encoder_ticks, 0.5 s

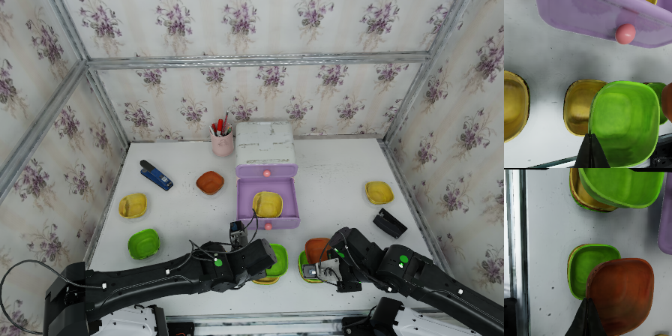R joints 49 47 41 -59 2 -45, 129 -160 128, 31 31 -90, 94 2 33, 2. L joints -70 73 55 -44 -18 -74, 150 40 129, 43 -29 -86, 6 -94 35, 2. Camera -129 51 877, 64 -2 -77, -3 -100 0
2607,2582,2520,1377,2067,1532,2,1253,2879,2674,1551,1843,1205,2

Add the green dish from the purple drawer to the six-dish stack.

2609,2580,2518,1377,2067,1536,0,1251,2885,2667,1552,1834,1204,0
